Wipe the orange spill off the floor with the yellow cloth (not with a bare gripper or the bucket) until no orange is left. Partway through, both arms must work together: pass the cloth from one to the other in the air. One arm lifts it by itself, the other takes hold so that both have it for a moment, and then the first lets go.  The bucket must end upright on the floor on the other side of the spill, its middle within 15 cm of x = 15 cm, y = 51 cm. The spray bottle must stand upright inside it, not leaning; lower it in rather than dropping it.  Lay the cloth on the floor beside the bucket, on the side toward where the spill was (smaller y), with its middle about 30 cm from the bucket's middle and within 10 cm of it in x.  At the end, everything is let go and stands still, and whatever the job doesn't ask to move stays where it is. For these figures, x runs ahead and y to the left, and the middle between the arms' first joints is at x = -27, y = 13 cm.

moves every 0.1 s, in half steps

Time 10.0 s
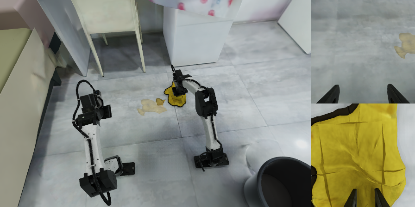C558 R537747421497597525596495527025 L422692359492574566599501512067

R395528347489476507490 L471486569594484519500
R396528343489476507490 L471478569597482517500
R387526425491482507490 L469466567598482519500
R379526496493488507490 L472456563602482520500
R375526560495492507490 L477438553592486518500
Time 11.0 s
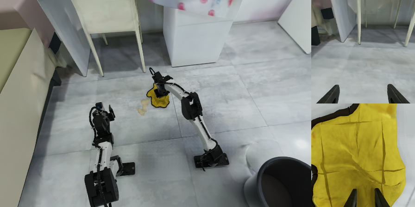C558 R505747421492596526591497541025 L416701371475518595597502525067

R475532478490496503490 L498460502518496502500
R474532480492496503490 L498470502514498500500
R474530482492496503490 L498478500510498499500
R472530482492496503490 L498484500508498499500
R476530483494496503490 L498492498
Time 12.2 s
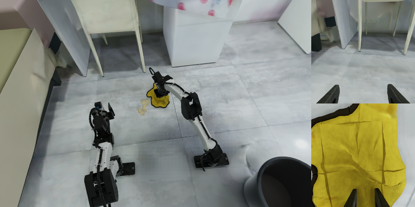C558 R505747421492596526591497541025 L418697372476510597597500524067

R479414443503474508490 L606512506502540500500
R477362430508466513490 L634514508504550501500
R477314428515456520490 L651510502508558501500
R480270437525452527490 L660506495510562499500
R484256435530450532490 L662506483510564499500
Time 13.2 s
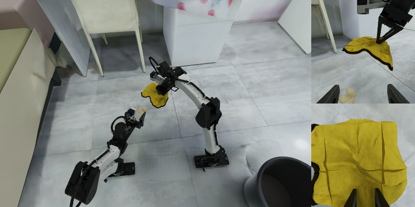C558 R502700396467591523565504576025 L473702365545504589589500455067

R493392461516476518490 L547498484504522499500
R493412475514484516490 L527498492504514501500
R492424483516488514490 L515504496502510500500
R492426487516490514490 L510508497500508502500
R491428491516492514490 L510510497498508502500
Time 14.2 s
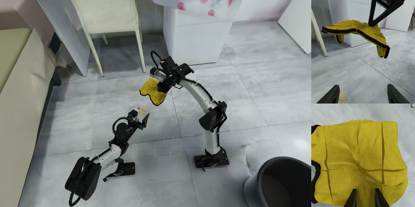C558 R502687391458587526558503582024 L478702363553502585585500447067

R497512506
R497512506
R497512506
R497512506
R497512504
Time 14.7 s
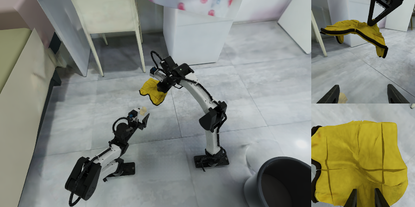C558 R502686391457586527558503582024 L478702363553502585585500447067

R497514504
R500514502
R500512502
R502510502
R502510502
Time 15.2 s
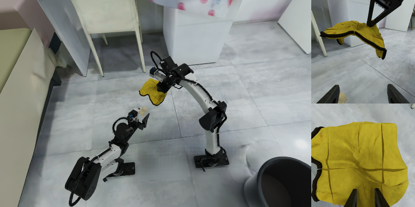C558 R501687391457586527557503582024 L478702363553502585585500447067

R502508502
R502508502
R500506502
R500506502
R500506502
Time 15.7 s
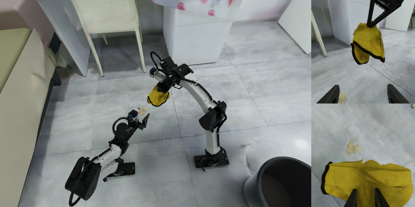C558 R501687391457587526557503582024 L478702363553502585585500447067

R500504502
hold
hold
hold
hold
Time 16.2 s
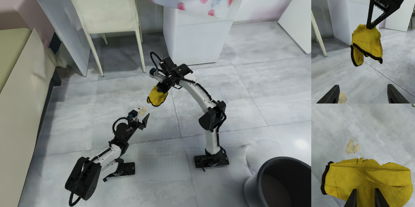C558 R501688392458587526558504582024 L478702363553502585585500447067

hold
hold
hold
hold
hold
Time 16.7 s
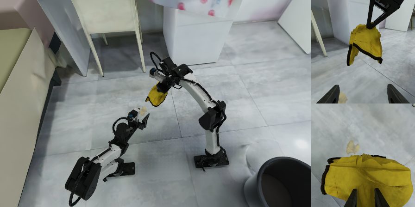C558 R501688392458587526558504582024 L478702363553502585585500447067

hold
hold
hold
hold
hold
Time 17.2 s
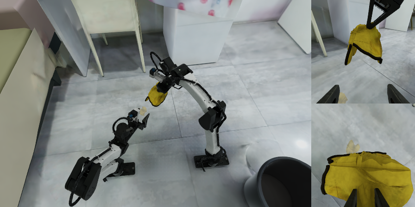C558 R501688392458587526558504582024 L478702363553502585585500447067

hold
hold
hold
hold
hold
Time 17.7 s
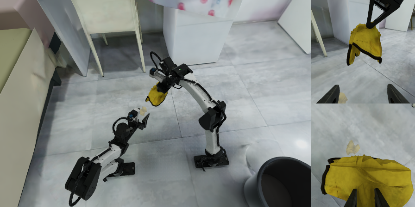C558 R501688392458587526558504582024 L478702363553502585585500447067

hold
hold
hold
hold
hold
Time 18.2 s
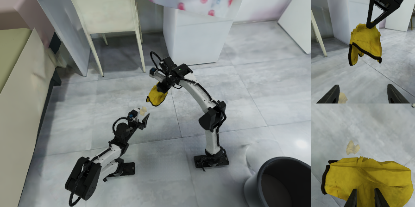C558 R501688392458587526558504582024 L478702363553502585585500447067

hold
hold
hold
hold
hold
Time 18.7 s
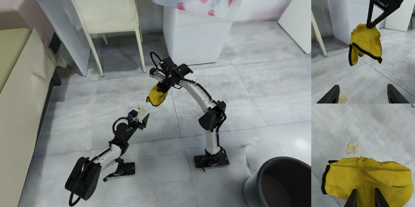C558 R501688392458587526558504582024 L478702363553502585585500447067

hold
hold
hold
hold
hold
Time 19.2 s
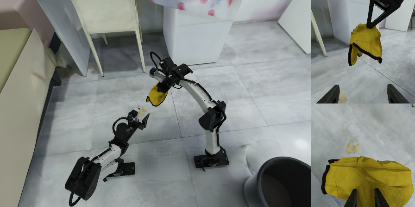C558 R501688392458587526558504582024 L478702363553502585585500447067

hold
hold
hold
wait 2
L504498531500500500485
L508498562500500500485
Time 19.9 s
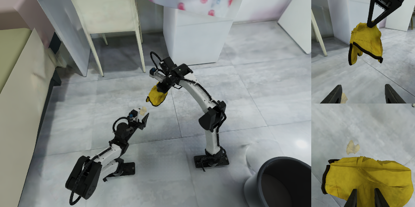C558 R501688392458587526558504582024 L478704365552504585585499448056

L522488594502500500492
L538470606508502497500
L553450602517506494500
L560450599517506494500
L556462582513504496500
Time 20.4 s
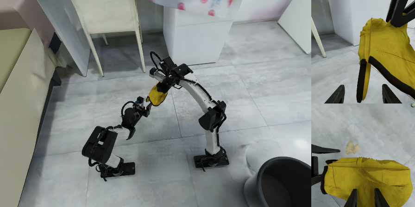C558 R501688392458587527558503581024 L485706386551507586586499449052

L551466569511504495500
L537470541511504495460
L521470523511502495460
L509476507508500497467
L507474505508500497486
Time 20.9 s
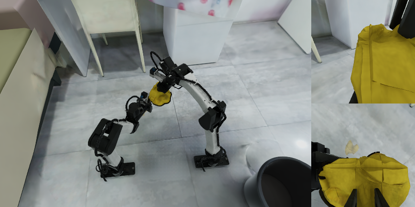C558 R502688392458587527559503581024 L490705393552506585585499448008

L507476505508500497493
L507476505508500497493
L507476505508500497493
L507476505508500497493
R499502496 L506476503508500497493
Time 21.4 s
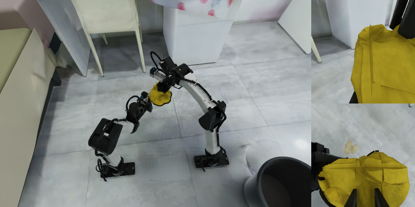C558 R502688392459587528559502581024 L490705393552506585585499448008

R497502496 L504476503508502497493
R497502496 L504478501508502497493
R497502494 L504478501506502497493
R497504492 L502480500506502497493
R499504492 L502482500506500497493
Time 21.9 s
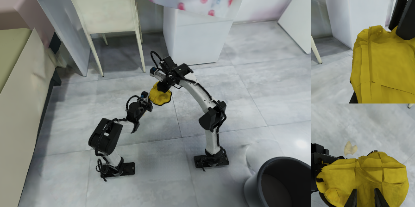C558 R502687393459586529559502581024 L490704393552505585586499448008

R499504492 L502484500506500499493
R499504492 L502484500
R499506490 L502486500
R499506490496496499490 L502486500
R500506488494496499490 L502488500
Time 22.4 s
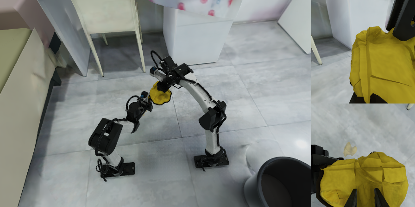C558 R502687394458586530559501581024 L490703393552504585586499448008

R500508488494496499490 L500490500
R500508486494496499490 L500492500
R500508486494496499490 L500492500
R500508486492496499490 L500494500
R500510484492496499490 L500496500
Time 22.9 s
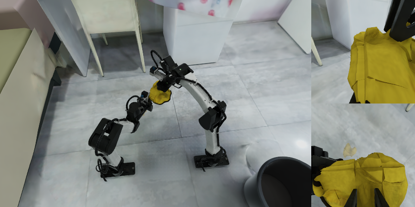C558 R501687394457585530559501581024 L490703393552503585586500448008

R500510484492496499490 L500496500
R500512484492496499490
R500512484492498499490
R500512484492498499522
R502512482492498499522
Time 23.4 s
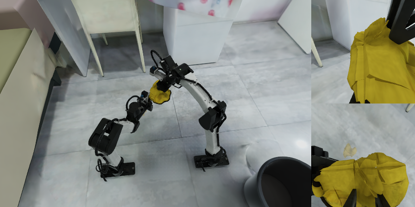C558 R501687394457585530559501581035 L491700394552500586586501448008

R502512482492498497519
R502506488 L497530496490500503493
R499500494 L495538495485500504493
L495538495485500504493
R510472517514512502500 L495536495485500504493
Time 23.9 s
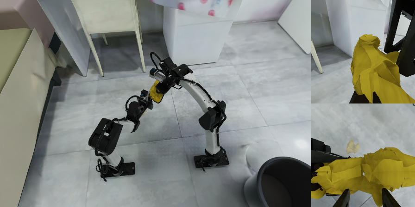C558 R501689391458587525558504582045 L491697394552497585585501448008

R521444537526524505500 L495536495485500504493
R543420556539538507509 L495534495487500504493
R565398575551550509509 L495530495490500503493
R612406587548560506505 L491532491498500518493
R650418601540568505500 L489532489506500533493
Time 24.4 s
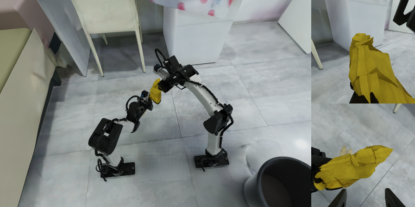C558 R506682393459583539567498575053 L491700394552500585585501448008

R683438609532572504500 L486534484520502559493
R698450607526572501500 L482532482530504577493
R698456589524570499500 L478536481537504590493
R694454574524568499500 L476540483539502598493
R698452556527568497500 L476542483541502600493
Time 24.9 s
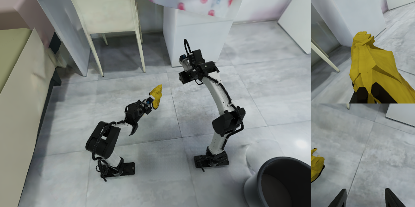C558 R542678407478580555591496542053 L488706389552509585572548451008

R702448545527568497500 L474544484541502602493
R706448529527568495500 L469544488543500603493
R707448521527568493500 L465542491543500603493
R707452505527568493500 L458542494543498603493
R706452495525568491500 L456540496545496603493
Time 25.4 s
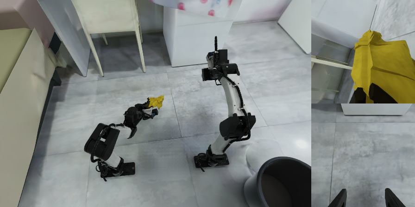C558 R576677407498578562600497507053 L485714385548518586527590466008

R705454479526570489500 L437550502533488589493
R702452466526570489500 L423562506522482576493
R698456450524570487500 L396576521509472552493
R696454439524572485500 L381590531498466534493
R689454426522572485500 L372600536489462521493
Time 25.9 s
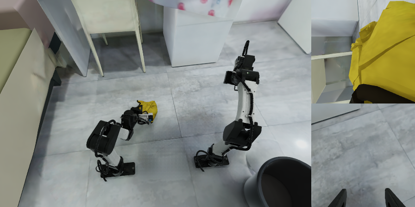C558 R609676397521576562595498470053 L469727387530528591496596472008

R685456414520572483500 L371600533488462515493
R679456401520574483500 L365584527490460513493
R672460388519574480500 L356570521490458511493
R660460374519574480500 L351538515497456508493
R653460365517576478500 L345518510501456504493
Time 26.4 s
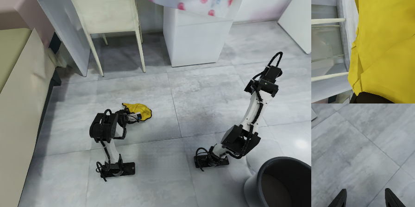C558 R636676376544574551577499436053 L441741391504537593500593463008

R640460353517576476500 L370510505503462504493
R631460346515576476500 L399510505501470504493
R615464336513576476500 L445512505499482504493
R603464328512576473500 L471512506499490504493
R581468333499574474500 L485512508499494504493
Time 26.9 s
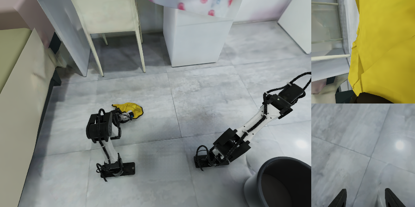C558 R652677350561571535548501412053 L427741391491536593505593464008

R567468341489572474500 L485512508499494504493
R553472346475570475500 L485512508499494504493
R540482336464574479500 L485512508499494504493
R528490322456578482500 L487508506
R517490313452580484500 L489500505
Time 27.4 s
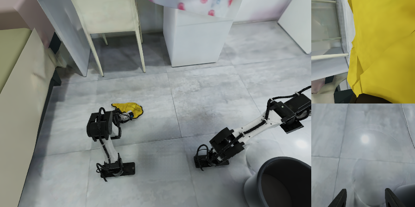C558 R659679323571570499513485402053 L426743391489537592505593463008

R508492305449582485500 L492496503
R502488305449582485500 L496498503
R500480335456570484500
R498474365462558483500
R500466407472542482500
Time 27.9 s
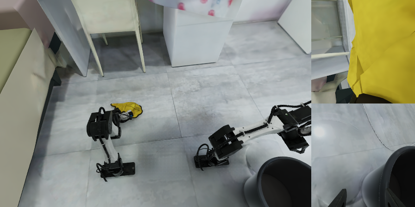C558 R659683299564566461483463409053 L425742392488536592504593464008

R503462434480532481500
R507460448485526480500
R506462452486522480500
R506462454488522480500
R508462457488522480500
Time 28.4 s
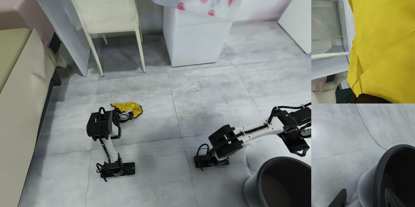C558 R659683295563564456478460411053 L425742392488536592504593464008

R505462462490520483500
R504468472492514487500
R501476480493510489500
R500482488495506493500
R501488494497504496500
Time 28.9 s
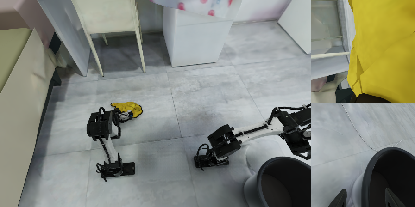C558 R659679291564557449469458415053 L425742392488536592504593464008

R500496498
hold
R501500504
R501500504
R501500504
R501500504
R501500504
hold
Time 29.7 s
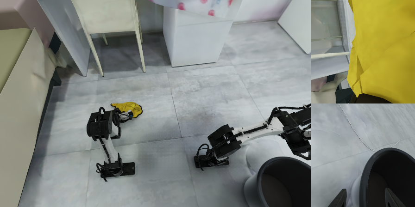C558 R659678291564556448467458415053 L425742392488536592504593464008

R502504502
R500506502
R500506500
R500506500
R500506502
R500506502
R500504502
